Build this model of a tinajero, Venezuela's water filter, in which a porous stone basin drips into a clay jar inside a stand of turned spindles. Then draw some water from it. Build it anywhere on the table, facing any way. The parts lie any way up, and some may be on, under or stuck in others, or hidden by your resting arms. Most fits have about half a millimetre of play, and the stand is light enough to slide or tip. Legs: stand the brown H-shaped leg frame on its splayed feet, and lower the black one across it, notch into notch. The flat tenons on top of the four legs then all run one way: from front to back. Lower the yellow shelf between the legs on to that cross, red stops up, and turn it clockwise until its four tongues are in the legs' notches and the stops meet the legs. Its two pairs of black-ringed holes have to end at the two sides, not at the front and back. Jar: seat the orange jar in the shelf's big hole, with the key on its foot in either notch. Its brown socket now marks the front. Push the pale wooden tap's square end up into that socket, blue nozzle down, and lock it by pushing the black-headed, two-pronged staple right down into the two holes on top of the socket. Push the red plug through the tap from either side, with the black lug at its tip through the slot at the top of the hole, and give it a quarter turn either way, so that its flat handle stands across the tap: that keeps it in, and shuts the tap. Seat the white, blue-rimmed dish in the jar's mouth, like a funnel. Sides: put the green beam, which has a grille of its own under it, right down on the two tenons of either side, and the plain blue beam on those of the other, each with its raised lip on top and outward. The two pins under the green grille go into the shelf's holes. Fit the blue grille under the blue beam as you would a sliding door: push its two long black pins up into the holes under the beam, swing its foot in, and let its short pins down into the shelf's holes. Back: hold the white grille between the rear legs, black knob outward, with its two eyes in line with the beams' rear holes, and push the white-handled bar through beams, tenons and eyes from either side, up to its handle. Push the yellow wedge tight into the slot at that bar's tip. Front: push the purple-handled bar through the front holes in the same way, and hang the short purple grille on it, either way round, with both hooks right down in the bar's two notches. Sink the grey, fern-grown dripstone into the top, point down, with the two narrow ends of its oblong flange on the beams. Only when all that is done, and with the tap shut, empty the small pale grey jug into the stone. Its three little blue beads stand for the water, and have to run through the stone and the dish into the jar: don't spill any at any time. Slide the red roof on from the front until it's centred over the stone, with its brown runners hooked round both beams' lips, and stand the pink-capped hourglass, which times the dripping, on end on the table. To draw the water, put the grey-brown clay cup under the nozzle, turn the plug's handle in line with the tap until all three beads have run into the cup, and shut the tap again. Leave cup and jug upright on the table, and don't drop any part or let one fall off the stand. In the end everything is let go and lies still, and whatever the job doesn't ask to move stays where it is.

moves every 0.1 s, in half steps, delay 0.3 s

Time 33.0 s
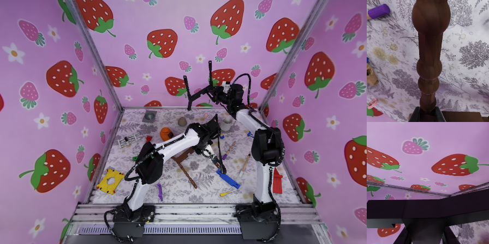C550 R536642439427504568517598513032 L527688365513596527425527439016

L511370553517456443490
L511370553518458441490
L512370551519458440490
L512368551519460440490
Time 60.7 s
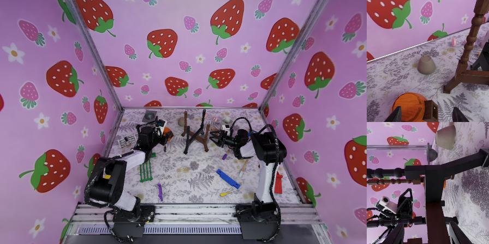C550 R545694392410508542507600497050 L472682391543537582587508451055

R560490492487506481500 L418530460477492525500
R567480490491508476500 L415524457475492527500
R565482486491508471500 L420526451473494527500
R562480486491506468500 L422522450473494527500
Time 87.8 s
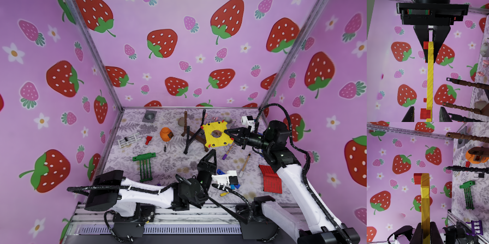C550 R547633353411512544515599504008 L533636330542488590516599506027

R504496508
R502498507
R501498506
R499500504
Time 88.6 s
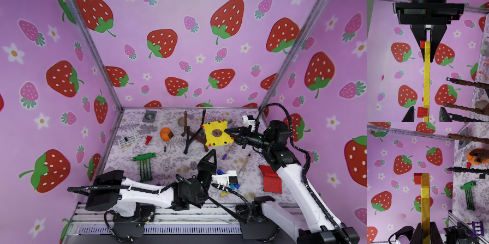C550 R547633354411511544515599505008 L533636330542488590515599506027

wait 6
L504498508
L509494519498500499500
L513490527
L517482527498502493500
L515478516499504492500
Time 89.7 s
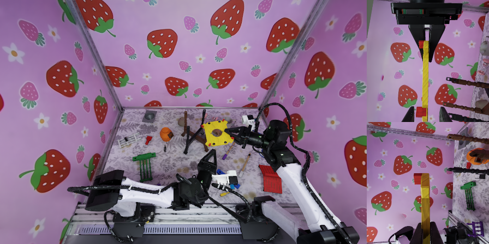C550 R547632354411511545515599505008 L533637332541489590513599506027

L516478512499504492500
L516482512500504493500
L515480516500502493500
L512480511500502493500
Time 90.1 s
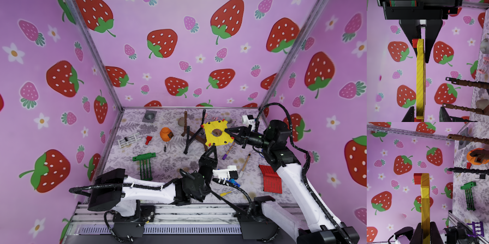C550 R547632354411511545515599505008 L534637336541490591512599505027

L511480508500504493500
L513480509500504493500
L512480514500504493500
L513480512500502493500
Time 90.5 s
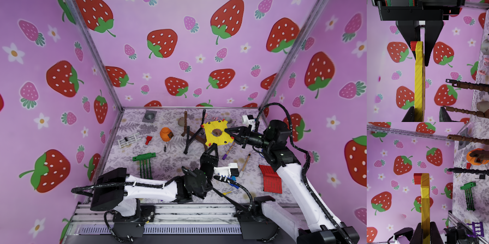C550 R547632354411511545515599505008 L536637338541490591512599505027

L510480507499502494500
L509480502499502494500
L506482499499502494500
L504482498500502493500
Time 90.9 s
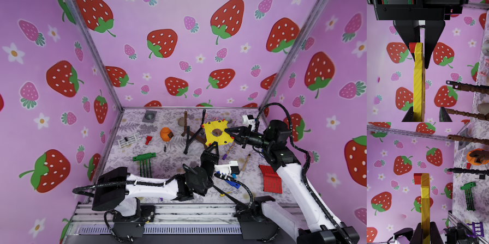C550 R547632354411511545515599505008 L537637340541490591513599505027

L504482498500502493500
L504482498500502493500
L503482500500502493500
L503486500
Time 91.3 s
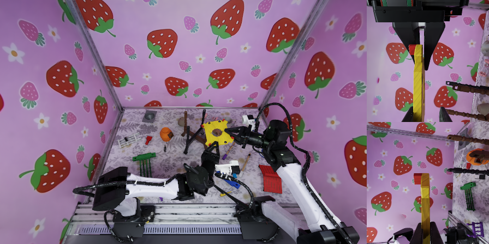C550 R547632354411511545515599505008 L537637340541491591512599505027

L501494498
hold
hold
hold
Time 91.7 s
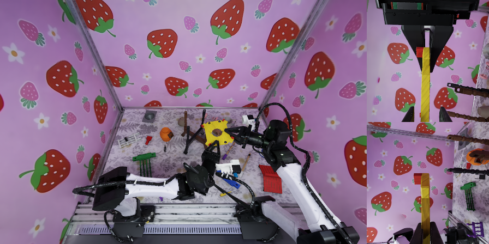C550 R547632354411511545515599505008 L537635340541490590515599505027

L500498500500500500473
L500498500500500500473
L500498500500500500491
L500500500500500500493
L500500500500500500493
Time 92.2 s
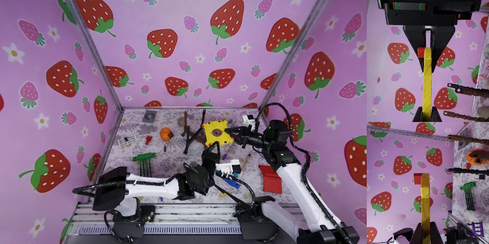C550 R547633354411511545515599505008 L537635340541489590516599505008

L500500500500500500493
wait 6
R500498500500500500520
R500498500500500500520
R500498500500500500516
hold
R502506501
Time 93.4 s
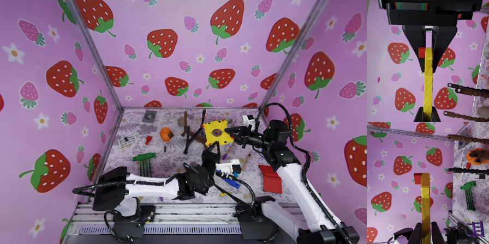C550 R547632354411511544514599505026 L537635340541489590515599505008

R502506501
R502506501
R502506501
R502506501
R502506501
R502506501
R502506501
R502506501
R502506501
R502506501
R500504500
R502504501
R502504501
hold
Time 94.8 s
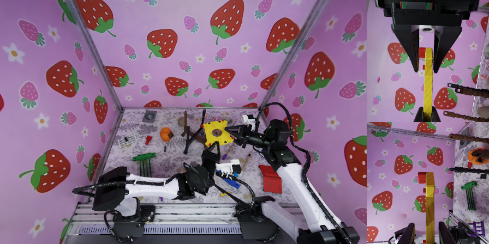C550 R547632354411511544514599505027 L537635340541489590515599505008

hold
R515500493
R529496484
R543494475
R547494463501492498500
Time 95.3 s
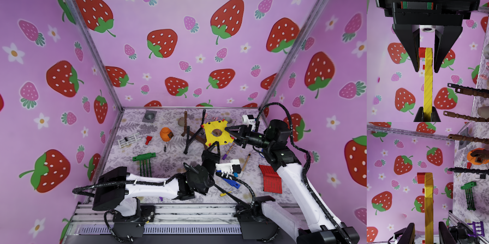C550 R548632354411511545515599505027 L537635340541489590515599505008

R545506486509486492500
R539516511517482487500
R526522539529478484500
R518526553536478484500
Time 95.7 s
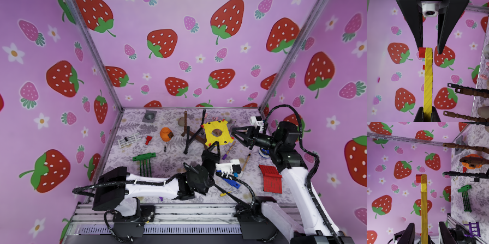C550 R558633353414513549517598504027 L537635340541489590515599505008

R510522547535480486500
R509514549543482485500 L499500512499496502493
R508510553551482485500 L497500520499492502493
R507510555549484487500 L498502526498490503493
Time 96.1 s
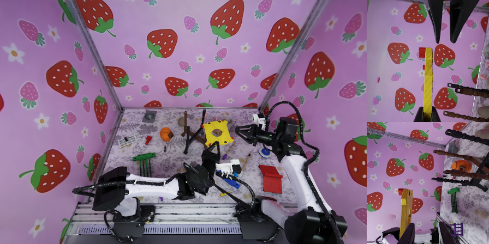C550 R563641362412516545524596512027 L537635340541489590515599505008

R505522558549484487500 L496504539496484505493
R502526558552484486500 L492506548495480506493
R498526550547484487500 L489506549495480506493
R495534551547484487500 L483510560495476506493
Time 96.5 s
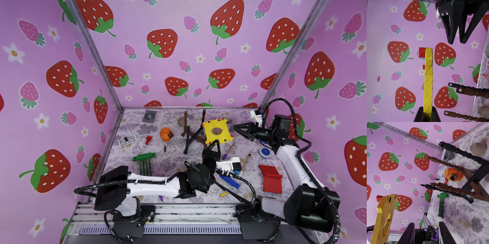C550 R564647371411515543529591530027 L538634343539490592515599505008

R492540551548484486500 L481514570494470508493
R491538546544486488500 L482514569494472508493
R486546542544486488500 L477518572493468510493
R483548540547484487500 L470522575493468510493
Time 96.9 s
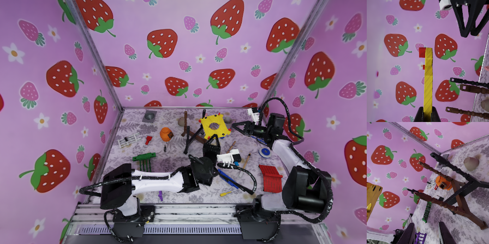C550 R566654380410513542534581547027 L536635352529492595512599505008

R483550537544486488500 L471520570494468508493
R479562532543486489500 L465528574493466510493
R477566528546486489500 L463532574493466510493
R476560522540486490500 L465530564494470508493
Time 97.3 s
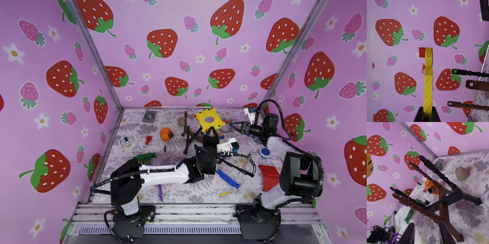C550 R565664387409513541537569562027 L533637365514495599507600504008

R473566520541486488500 L466534557494472508493
R472562514543486489500 L470534545495476506493
R473562513540488490500 L473530537495480504493
R475558507533490492500 L478530526496484502493
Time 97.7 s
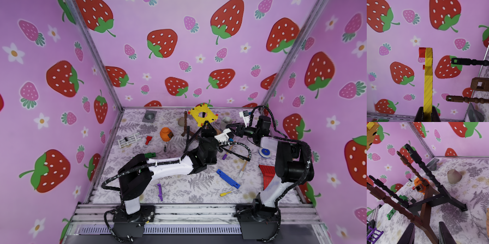C550 R564674392409511539538555575027 L529641376499497600503600503008

R478544503530490493500 L483524517497488500493
R477536501526492495500 L487522511500492500493
R480532500521492495500 L490518507500492500493
R482530497515494496500 L488516506500492500493
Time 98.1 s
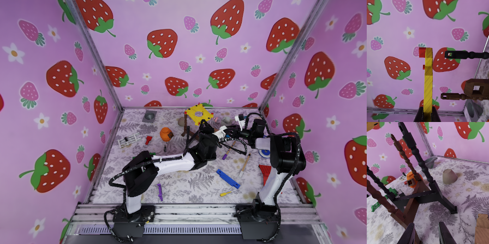C550 R561683394408509537538539584027 L526646380493499600500600501008

R482530497510494497500 L489516504499494502493
R484530495508494499500 L489512502
R484532495507494498500 L489512502
R482534494506494499500 L490512500
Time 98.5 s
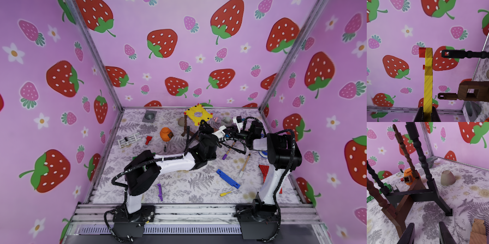C550 R560686395407508536537529588027 L526647381492499600501600501008

R483530493 L490512500
R485524494 L492512501
R488520493 L493512502
R489516494 L497508500
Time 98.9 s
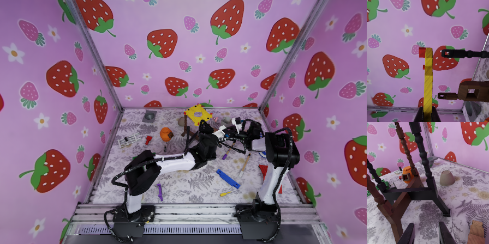C550 R559688395407507536536524590027 L526647381491499600501600501008

R489518494 L498506499
R489518494
R490516493
R494510495
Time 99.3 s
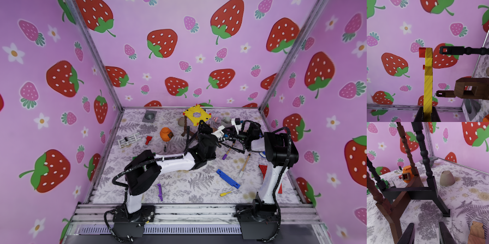C550 R558689395407507535536523590027 L524648382489499599500600501008

R497504498
hold
hold
hold
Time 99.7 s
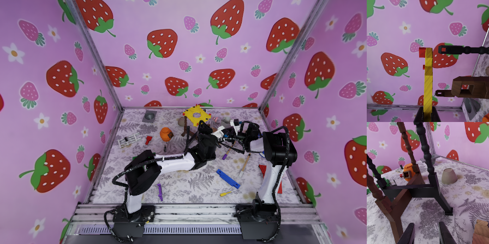C550 R557691394406508534535525590027 L524649381489499599500600501008

hold
L502516501
L500532500
L502554501
L502566501
L502566501
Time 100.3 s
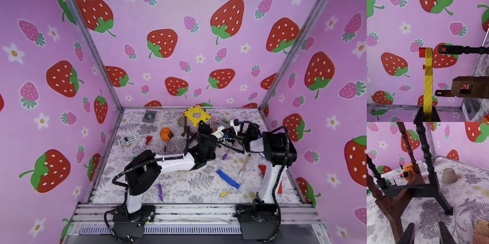C550 R557691394406508534535525590027 L524650381489499599500600501008

L502560501
L502556501502498494493
L502554501503498492493
L500556500502498494493
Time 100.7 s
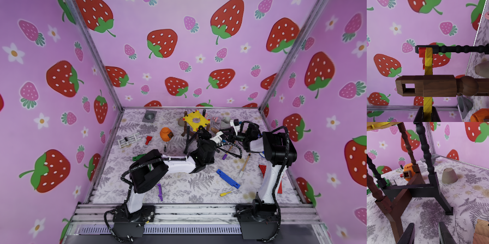C550 R557691394406508534535525590027 L524662381489501599497600499008

L500556500503500492493
L500538500503500492493
L500532500503500492493
L500526500503500492493
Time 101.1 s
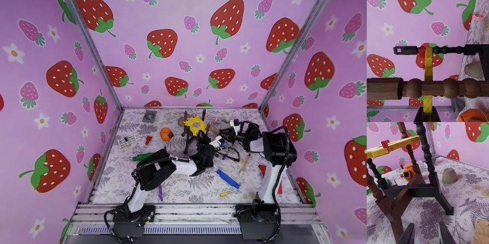C550 R557691394406508534535525590027 L525673381489501599497600499008

L500526500503500492493
L500528500
L500524500
L500518500
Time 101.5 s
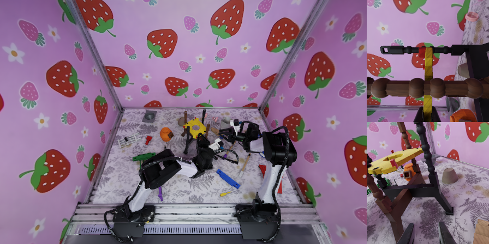C550 R557691394406508534535525590027 L525678381489500599498600500008

L500518500
L500520500
L501522498
L501518498
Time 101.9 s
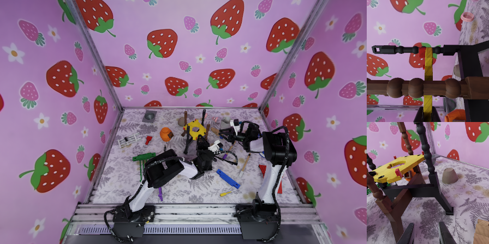C550 R557691394406508534535525590027 L525681381489500599499600500008

L500512500
L499506502
hold
L500504500
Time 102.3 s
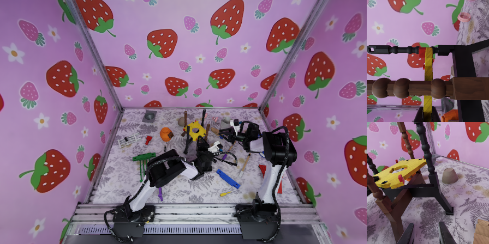C550 R557691394406508534535525590027 L525684382489500599499600500008

L500504500
L500504500
hold
hold
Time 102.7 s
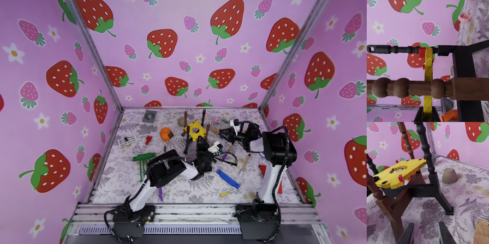C550 R557691394406508534535525590027 L525684382489500599500600500008

hold
hold
L500510500
L499520502
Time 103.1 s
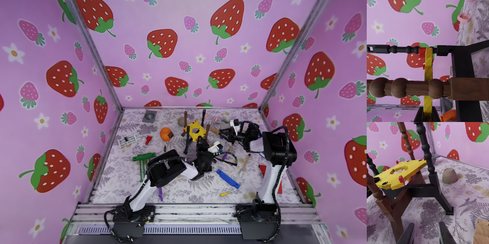C550 R557691394406508534535525590027 L525684382489500599501600500008

L499530502
L496532502499498502493
L496520502
L496514502
L498510503
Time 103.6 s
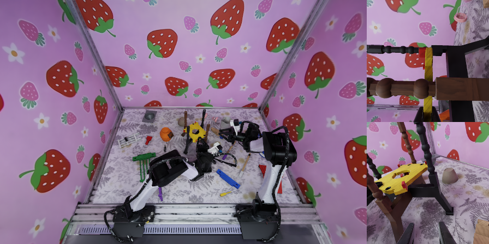C550 R557691394406508534535525590027 L525689382489500599500600500008

L498514503
L498516503
L498514503
L498514503
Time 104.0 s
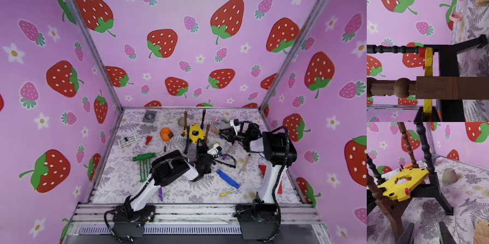C550 R557691394406507534535525590027 L525692381489501599499600499008

L498510503
L498504503
L499500504
L499498504
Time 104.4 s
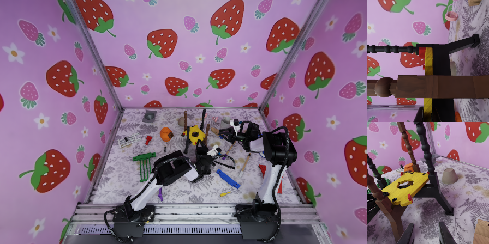C550 R557691394406507534535525590027 L525695381489501599499600499008

L499498504
L499498504
L499498504
L499498504
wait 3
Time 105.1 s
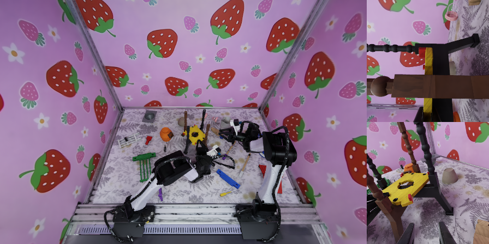C550 R557691394406507534535525590027 L524695382488500599500600500008

hold
L501500498500504500493
L500502497499508502493
L498502496500512503493
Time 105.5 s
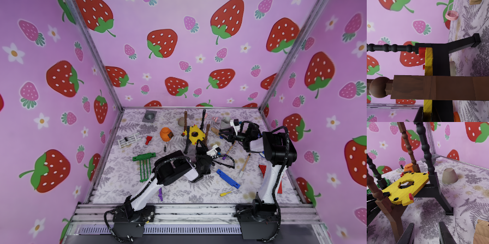C550 R557691394406507534535525590027 L524694382488500599500600500008

L495504494502514501493
L495502494500516503493
L496500495500518503493
L496502495498518503493
L494502495498518503493
L492502497498518503493
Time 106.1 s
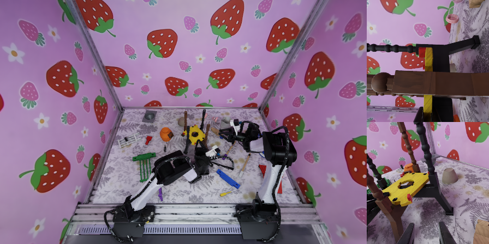C550 R557691394406507534535525590027 L524695381494499600501600501008

L491502498498516503493
L490502500498516503493
L488502499498516503493
L487502498498516503493
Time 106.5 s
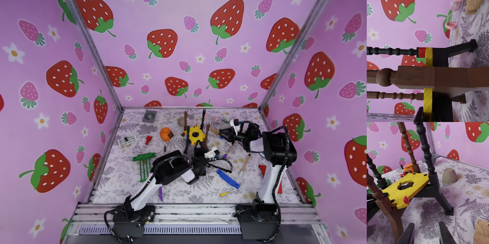C550 R557691394406507534535525590027 L524695381501499600501600501008

L487502498498516503493
L488502499498510503493
L488502499496506502493
L491502498
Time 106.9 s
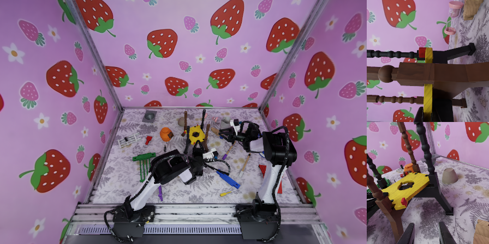C550 R557691394406507534535525590027 L523695381509498600501600502008

L490502497
L492502497
L492502497
L497502498
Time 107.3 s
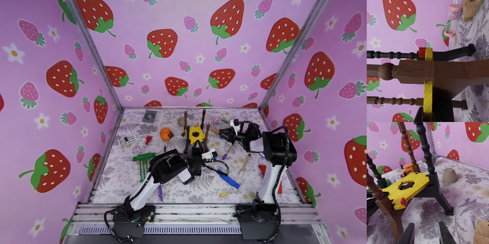C550 R557691394406507534535525590027 L523695381511499599501600501008

L497502498
hold
hold
hold
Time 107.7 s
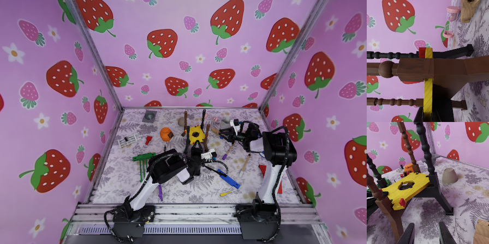C550 R557691394406507534535525590027 L523695381513500599500600500008

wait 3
L494502501
L490502500
L490502500
L494502501
L496502502
L496502502
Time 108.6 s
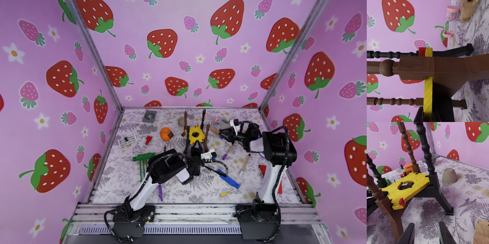C550 R557691394406507534535525590027 L522695380513500599500600500008

L496502502
L496502502
L496502502
L496502502
hold
L497500500500504500493
L497500500500506500493
L497500500502510501493
L499500502502510501493
L500500503502512501493
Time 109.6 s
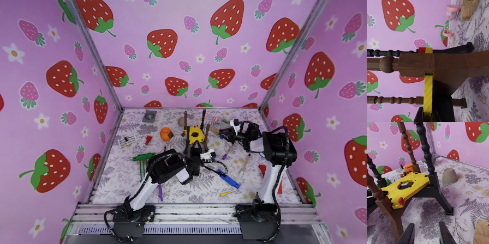C550 R557691394406507534535525590027 L521695380514500599501600500008

L500500503500512500493
L502502501500514500493
L503502500500516500493
L503500500500516500493
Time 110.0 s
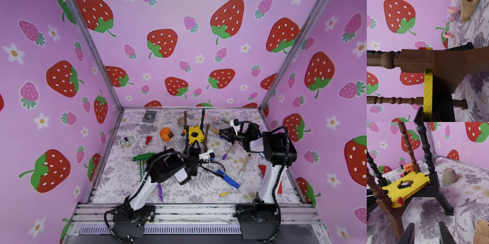C550 R557691394406507534535525590027 L520695381517499598500600501008

L503500500500516500493
L504500501500512500493
L506500499500508500493
L507500500500506500493
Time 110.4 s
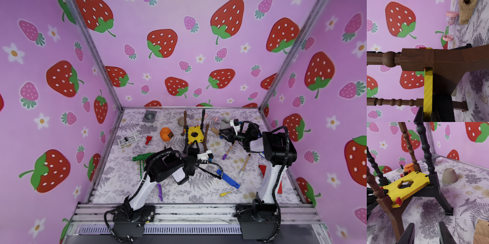C550 R557691394406507534535525590027 L519695381523499597500600501008

L507500500
L507500500
L506500499
L506500499
L506500499
L506500499
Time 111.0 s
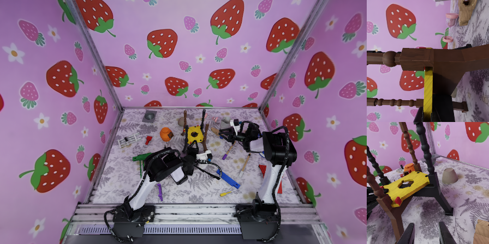C550 R557691394406507534535525590027 L519695381524499597500600501008

L506500499
L506500499
L506500499
L506500499
L506500499
L506500499
L510500500500500500493
L513500502498496499493
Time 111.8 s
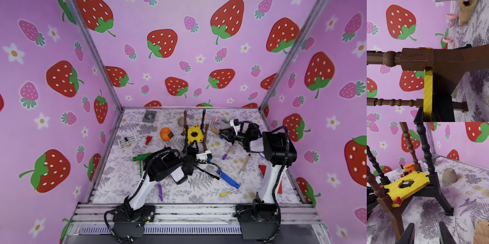C550 R557691394406507534535525590027 L519695381525499597500600501008

L513500502
L510500500
L504500498
L504500498
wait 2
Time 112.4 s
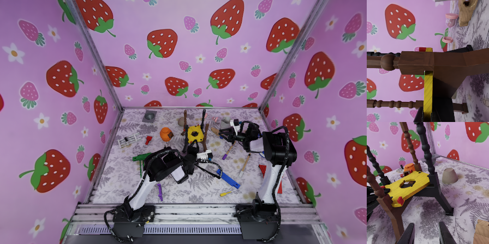C550 R557691394406507534535525590027 L520695382524500597500600500008

hold
hold
hold
L497500500502504501493
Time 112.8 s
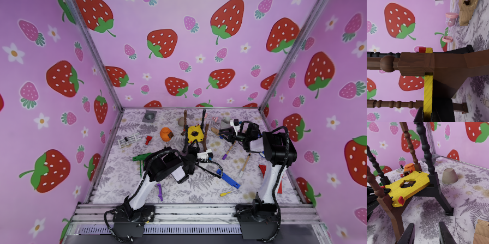C550 R557691394406507534535525590027 L520695382523500597500600500008

L490502503
L489500502502508501493
L490500500502510501493
L491500498502512501493
L493500500502512501493
L492500501502512501493
L492500501500512500493
